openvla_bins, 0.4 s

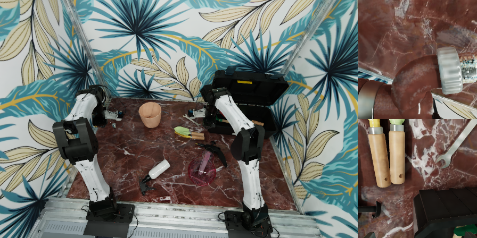R 161 16 883, -1 49 87, 10 -86 49, 77. L -424 28 856, -22 53 82, 26 84 -47, 28. Camera 817, 3 -63 -77

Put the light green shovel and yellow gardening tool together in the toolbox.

115 132 127 125 127 129 208 128 128 128 127 128 128 0
